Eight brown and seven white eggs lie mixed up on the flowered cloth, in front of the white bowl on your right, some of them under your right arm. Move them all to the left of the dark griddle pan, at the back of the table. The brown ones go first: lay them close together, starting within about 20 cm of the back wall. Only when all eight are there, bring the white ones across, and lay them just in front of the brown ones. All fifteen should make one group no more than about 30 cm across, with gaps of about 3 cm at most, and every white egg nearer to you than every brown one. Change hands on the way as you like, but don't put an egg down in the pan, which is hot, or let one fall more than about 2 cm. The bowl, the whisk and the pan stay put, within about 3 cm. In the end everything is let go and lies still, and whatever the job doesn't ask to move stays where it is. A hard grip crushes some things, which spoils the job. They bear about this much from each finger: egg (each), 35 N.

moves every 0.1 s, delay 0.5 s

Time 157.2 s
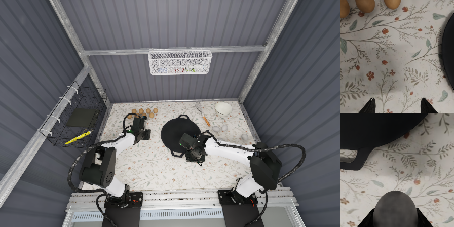C550 R528704335503599513600498493044 L460697382507580560599503485054

R470505496501520496500
R484505497501516495500
R492510497501514493500
R497513498500513492500
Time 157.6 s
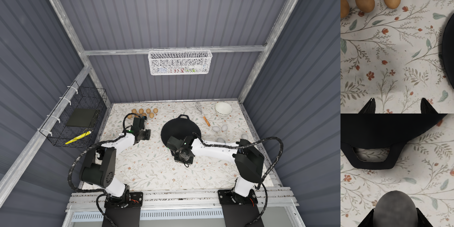C550 R515704335503599513598500479044 L460697382507580560599503485054

R495514499501511492500
R497513498501509493500
R503511498501507493500
R506510500501505494500
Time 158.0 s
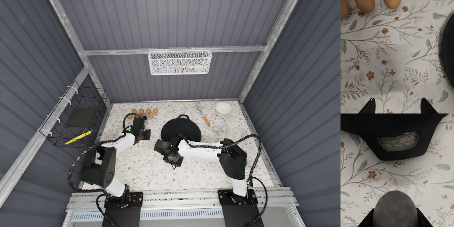C550 R501706334505599512593500463044 L460697382507580560599503485054

R508510501501504494500
R508510501502503494500
R508510501502503494500
R507510501502503495500
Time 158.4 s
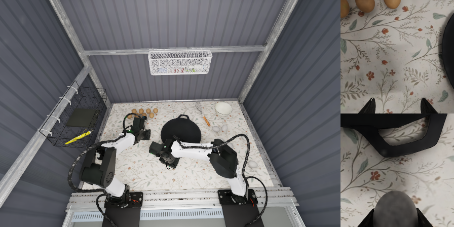C550 R497710333509599510590497456044 L460697382507580560599503485054

R506508501502502495500
R506506501502502496500
R506503501502502496500
R506502501502502497500
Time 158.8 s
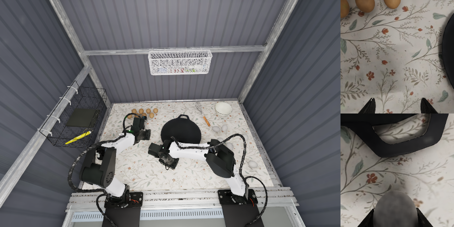C550 R497713333511599509589494454044 L460697382507580560599503485054

R506502501502502497500
R506502501502502497500
R506502501502501497500
R505502500502501497500
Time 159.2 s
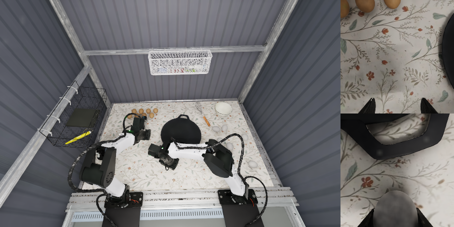C550 R497715333513599508588492454044 L460697382507580560599503485054

R504502500
R504502499
R503501499
R503501499
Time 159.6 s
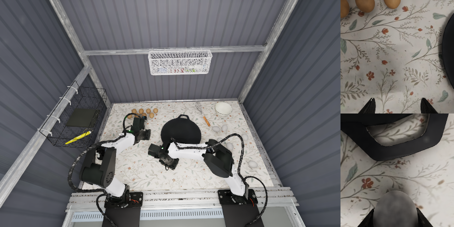C550 R498715333514599509588492453044 L460697382507580560599503485054

R503501499
R502501499
R502501499
hold
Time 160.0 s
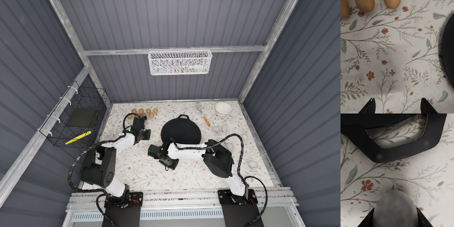C550 R498715334515598511587492452044 L460697382507580560599503485054

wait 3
R501501499499500500514
R500500500499500500514
R500500500499500500509
hold
hold
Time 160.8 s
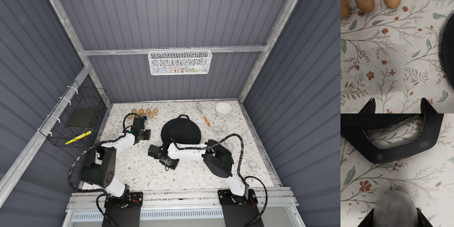C550 R498716334516598511587491452044 L460697382507580560599503485054

hold
R498489498 L503499495501501499500
R497478497 L507500490501502499500
R497464496500496501500 L511500483502503498500
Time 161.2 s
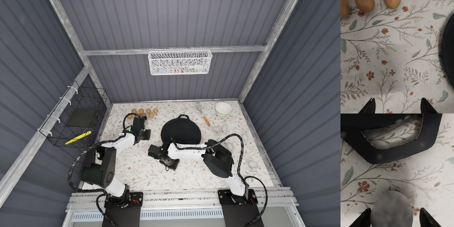C550 R499716334516598511587491452057 L460697382507580560599503485054

R496454496500493502500 L514499477502504498500
R509455500500487501500 L514494476504505497500
R521456505501482501500 L515492477505505496500
R532466511501479501500 L515494477504505496500
R539478516501478500500 L516496477504505497500
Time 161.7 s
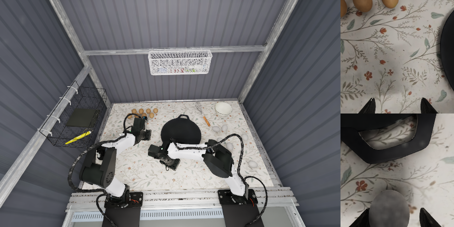C550 R499714333518598510587489452057 L461698381508580560599503484054

R542489521501478499500 L516496477503505497500
R537493524502477501500 L515497476503504497500
R533492524504475503500 L514496477504504496500
R530491525505475504500 L514497477504504496500
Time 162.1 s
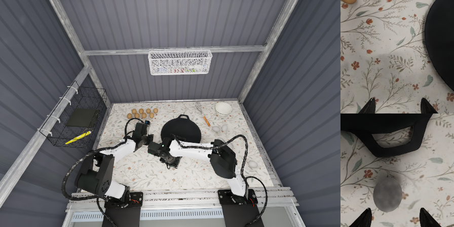C550 R500706333518598511591488460057 L465698374512579560598502479054

R529490526505474504500 L513497477503504496500
R529491527505474504500 L513497478503503497500
R530492528506474503500 L513497478503503497500
R530493527506474503500 L512499477503503497500
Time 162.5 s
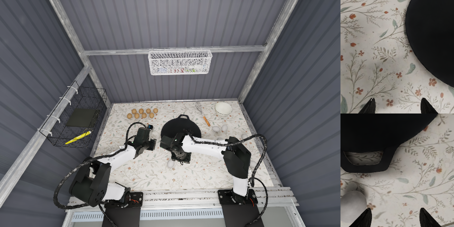C550 R517703336520597510596482480057 L472698365519577561596499472054

R529493526506474504500 L511499478503502498500
R529493526506474504500 L510499478504502498500
R529493526506473504500 L510499479504502498500
R528493526506473504500 L509499479504502497500
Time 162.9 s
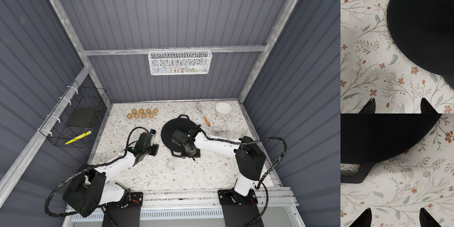C550 R528703341518598513598482498057 L477698358525575561594496466054

R527493526506473504500 L509499480503501497500
R527494526506472504500 L510499480503501497500
R527494526506472504500 L510499481503501498500
R528494526507472504500 L509500481503501498500
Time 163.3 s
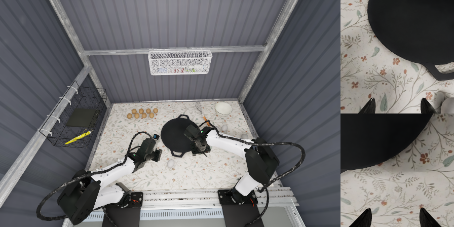C550 R541704346516597516597482517057 L483698350531574560591494460054

R528493526507472504500 L508500481503501498500
R528493526508471505500 L508500481503501497500
R528493527508471505500 L508500481503501497500
R526493526508471504500 L508499483504500497500
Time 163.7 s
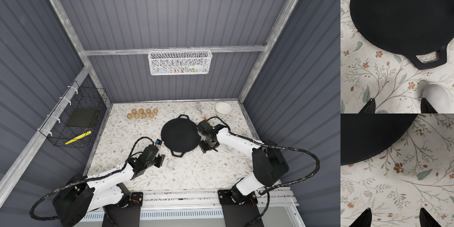C550 R555704352511598519590482539057 L488698341538571559588492454054

R515493521508477504500 L503499490503499498500
R511493521508479504500 L502499493503498498500
R510493522508481504500 L501499494503498498500
R511493523507483504500 L501500492503498498500
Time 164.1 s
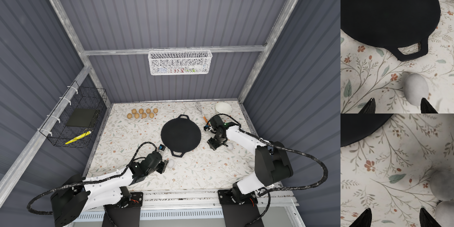C550 R567705358506598520581483556057 L494698333543570558585491448054

R511491524508486503500 L500500494503498499500
R507489523508487503500 L498499497503497499500
R504489521508489503500 L498499499503497499500
R504490520508491504500 L497499500502498499500
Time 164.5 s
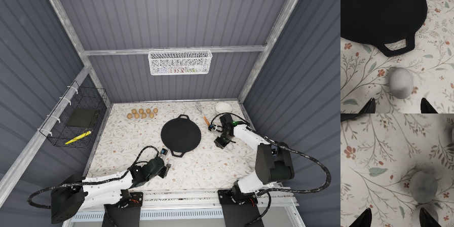C550 R576705360500598521569484570057 L497698328547568557583489445054

R504491518507493504500 L497500500502498500500
R504491518507494503500 L497501499502498500500
R504490519507494503500 L497501498502498500500
R502490518507494503500 L496501499502498500500
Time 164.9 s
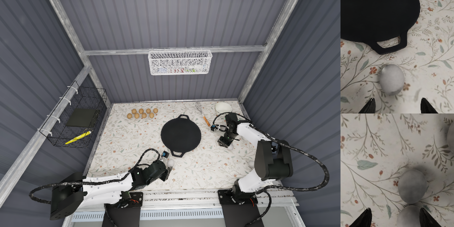C550 R580706362497598521562485577057 L499698324548567557582489444054

R500490516507496503500 L495502502502497501500
R498490514507497503500 L494502503502497501500
R497490514507498503500 L494502503502497501500
R497490514506498503500 L494502503502498501500
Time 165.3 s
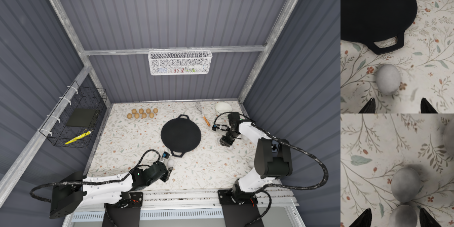C550 R583706363495598522557485581057 L500697323549566557581488443054

R497490514506498503500 L494502502502498501500
R498491513506499503500 L495502502
R499494509505499502500 L497500502
R499497504 L499498501
